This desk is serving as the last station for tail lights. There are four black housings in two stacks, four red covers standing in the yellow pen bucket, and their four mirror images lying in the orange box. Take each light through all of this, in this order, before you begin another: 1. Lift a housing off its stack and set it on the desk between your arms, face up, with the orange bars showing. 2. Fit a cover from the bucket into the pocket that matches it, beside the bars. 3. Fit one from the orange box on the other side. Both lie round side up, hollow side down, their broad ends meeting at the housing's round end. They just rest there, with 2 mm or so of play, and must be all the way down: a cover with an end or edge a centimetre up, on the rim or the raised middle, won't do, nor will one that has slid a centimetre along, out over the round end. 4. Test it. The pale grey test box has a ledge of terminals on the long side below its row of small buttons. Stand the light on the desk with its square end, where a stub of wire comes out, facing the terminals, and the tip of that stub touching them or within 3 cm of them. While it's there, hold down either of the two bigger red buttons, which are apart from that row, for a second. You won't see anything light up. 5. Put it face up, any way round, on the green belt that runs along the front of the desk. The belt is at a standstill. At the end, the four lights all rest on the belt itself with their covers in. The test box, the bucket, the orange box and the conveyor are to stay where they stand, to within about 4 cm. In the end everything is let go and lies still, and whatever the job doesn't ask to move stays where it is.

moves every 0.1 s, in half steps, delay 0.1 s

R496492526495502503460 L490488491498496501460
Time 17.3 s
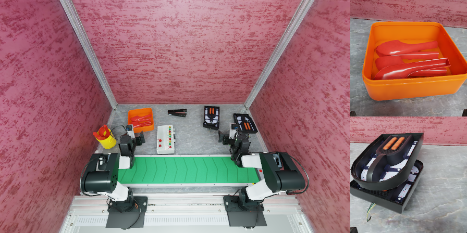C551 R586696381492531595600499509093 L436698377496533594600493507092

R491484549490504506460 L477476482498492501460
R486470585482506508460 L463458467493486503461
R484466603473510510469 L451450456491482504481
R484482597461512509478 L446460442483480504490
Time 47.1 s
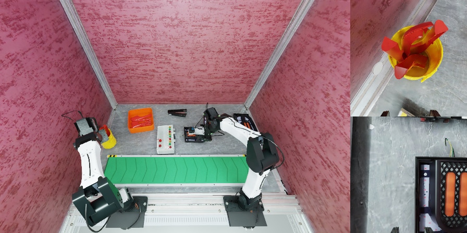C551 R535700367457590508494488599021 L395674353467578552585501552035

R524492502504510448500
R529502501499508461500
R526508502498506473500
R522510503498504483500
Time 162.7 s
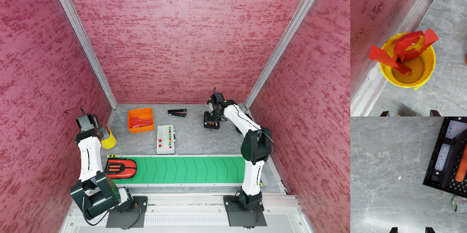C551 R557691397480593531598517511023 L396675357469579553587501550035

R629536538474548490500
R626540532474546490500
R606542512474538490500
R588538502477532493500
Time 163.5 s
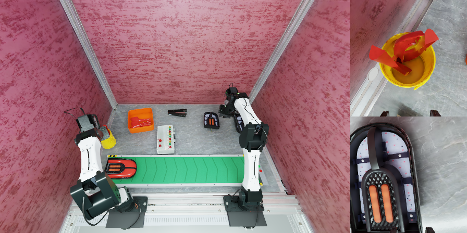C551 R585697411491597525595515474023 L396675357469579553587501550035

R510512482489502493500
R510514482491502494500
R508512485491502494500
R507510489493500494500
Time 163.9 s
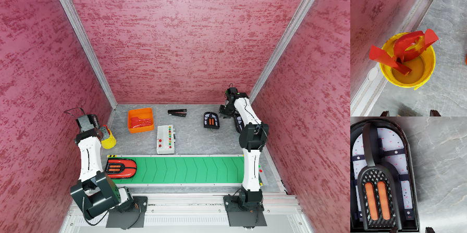C551 R585697410493597523595513473023 L396675357469579553587501550035

R504510491495500497500
R503506497
hold
hold
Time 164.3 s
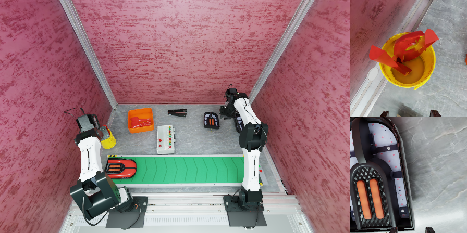C551 R586698408495598520595511472023 L396675357469579553587501550035

hold
R496522507500490500500
R494542515500480500500
R491564521500474500500
R486580523500472500500
R484574523502478500500
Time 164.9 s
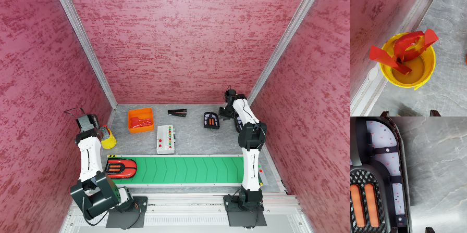C551 R586706410495598518598509480023 L396675357469579553587501550035

R484560523505484503500
R484544523507490504500
R482534523507492504500
R483522519507494504489
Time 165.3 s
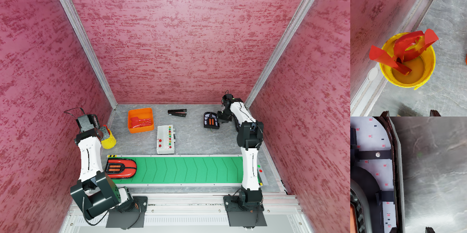C551 R586714411495598517598508484023 L396675357469579553587501550035

R483516512505494503489
R486510507503494505494
R488504507503496505500
R490504506503496503500
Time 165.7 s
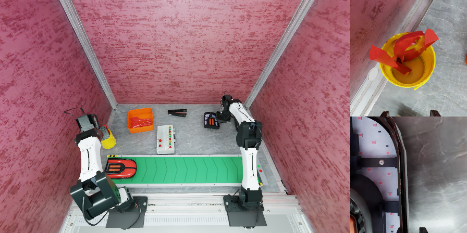C551 R585716412495598519598508485013 L396675357469579553587501550035

R490504506
R491504504
R491502502
R494500501500498502488
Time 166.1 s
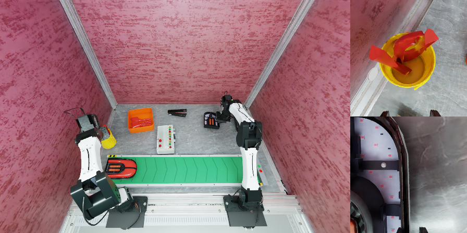C551 R585716413494598520599509486013 L396675357469579553587501550035

R496500499500498502488
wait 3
R499484496
R499466494
R502448484
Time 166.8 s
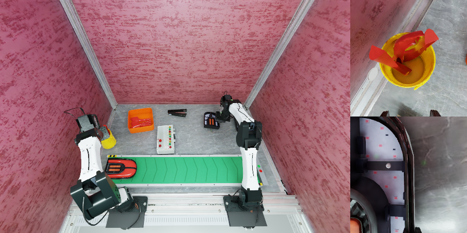C551 R584716413493598520599510487004 L396675357469579553587501550035

R504428476
R504418476
R504404472
R503408478508502502498
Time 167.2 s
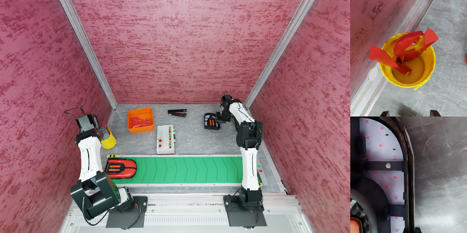C551 R584715410493599516599509487004 L396675357469579553587501550035

R503418488510502502498
R503432497510502502498
R504442499510502502498
R504444501510502500498
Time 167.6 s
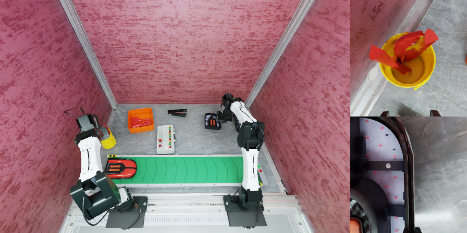C551 R584711407493599514599509487004 L396675357469579553587501550035

R503444505512502501498
R501446504512502501498
R501456504510502500498
R500478502
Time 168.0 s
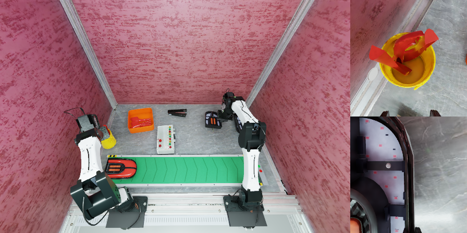C551 R584705408493598518599510488004 L396675357469579553587501550035

R500500500
R502514500
R502514500
R500514500
R500514500
R500514500
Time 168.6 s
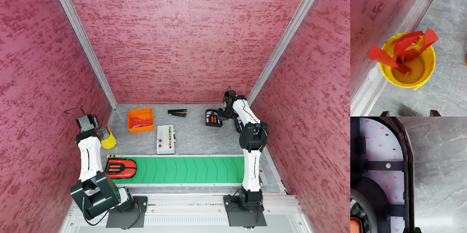C551 R584702408493598521599510487004 L396675357469579553587501550035

R502512500
R500512500
R500512500
R500512500
R501510502
R501508502
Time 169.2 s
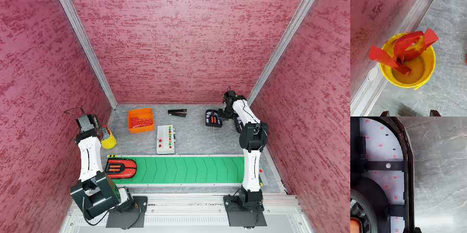C551 R584703407493598520599510487004 L396675357469579553587501550035

R501504502
hold
R499496504
R499496504
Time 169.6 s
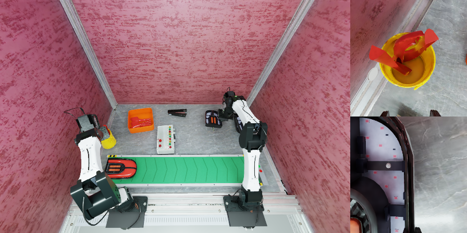C551 R584704407493598519599510487004 L396675357469579553587501550035

R476498496498512501498
R454500487496524501498
R420502473491544502498
R395504459489556502498
R384500444490570500498
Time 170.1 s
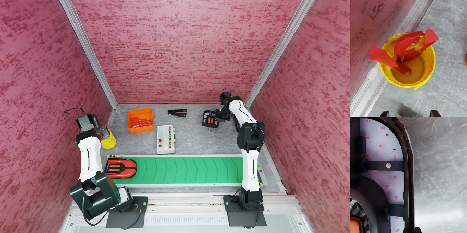C551 R577706406494598517596510475004 L396675357469579553587501550035

R387492437492580498498
R399480433499590496498
R407466433503594495498
R414456431510598492498
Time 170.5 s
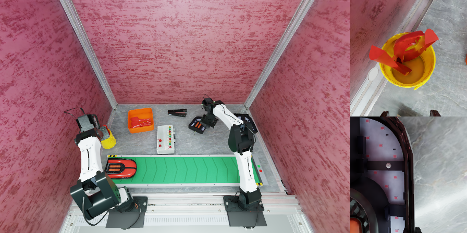C551 R555712394499600508583505445004 L396675357469579553587501550035

R418452428514598491498
R425454419518598492498
R432458414520598492498
R458478435520584492498
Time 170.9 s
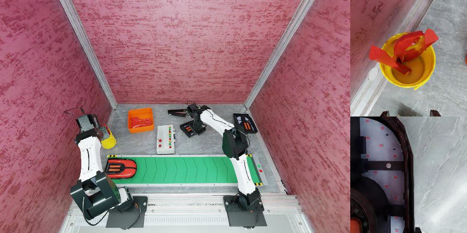C551 R536711379507599509549504413004 L396675357469579553587501550035

R477494458520568492498
R504508484518546494498
R519510505516532493498
R523506514516520493498
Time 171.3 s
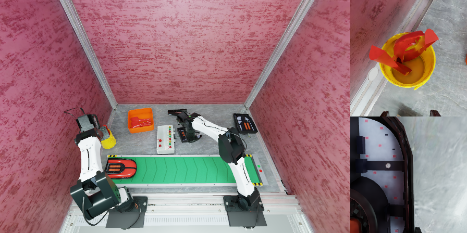C551 R529715372510599510529507405004 L396675357469579553587501550035

R528510511511512490498
R531510509509508490498
R533508508505506489498
R534508506503504488514
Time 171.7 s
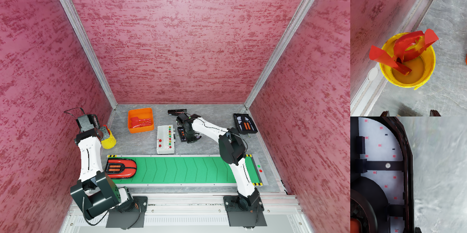C551 R528715372509599514524511404004 L396675357469579553587501550035

R534508506503504486514
R534506506503504486511
R533504499501502486500
R526504496498502489500
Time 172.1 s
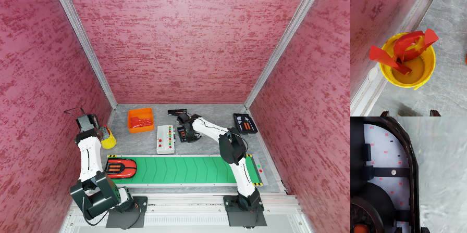C551 R529716374510598516523513404016 L396675357469579553587501550035

R524504495498502489500
R524486493498502489500
R525468491498502489500
R521444489498502489500
R513420487499500494500
R494406490
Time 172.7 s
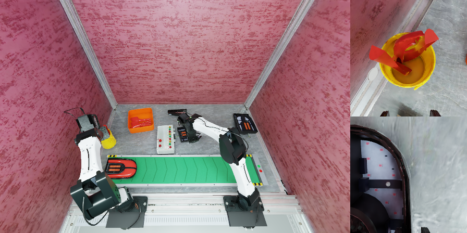C551 R533713373516598514522510403016 L396675357469579553587501550035

R489404487
R489424485
R493442486
R493458486
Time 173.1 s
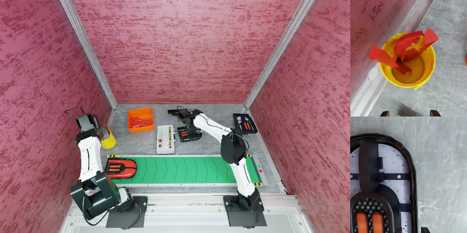C551 R533706374517597515522511403016 L396675357469579553587501550035

R490464489
R487464493503500507500
R487464495503498507500
R486466497503498507500
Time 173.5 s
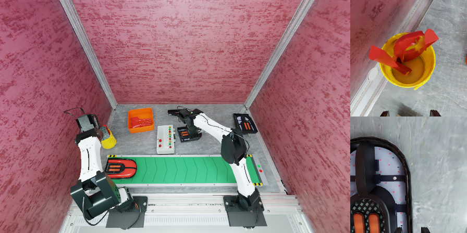C551 R533704373517597514522510403016 L396675357469579553587501550035

R489476495503498507500
R491490494
R493502494
R497510495
